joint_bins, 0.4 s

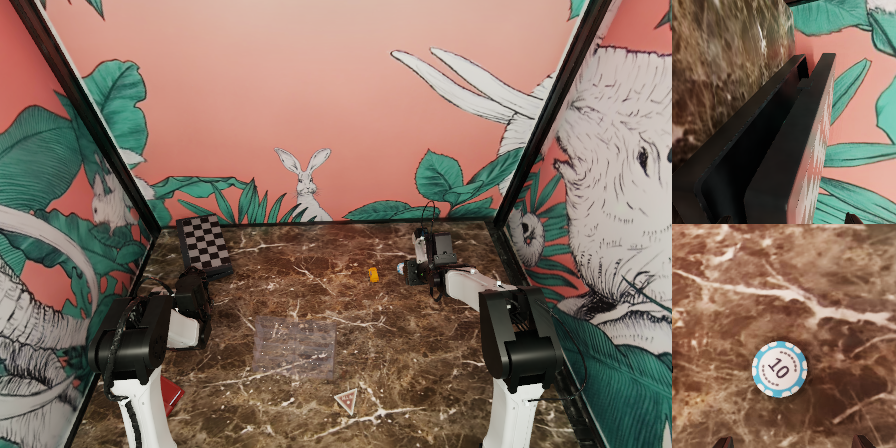R joints 6 115 73 -8 -5 1, 508 -242 63, 64 15 -75, 13 -99 -8, 55. L joints 3 122 49 56 -19 -85, 508 387 60, 88 38 -28, 33 -6 94, 48. Camera -91 -18 893, 69 0 -73, -2 -100 -2

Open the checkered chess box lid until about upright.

128 128 128 128 128 128 148 130 133 137 123 130 129 131
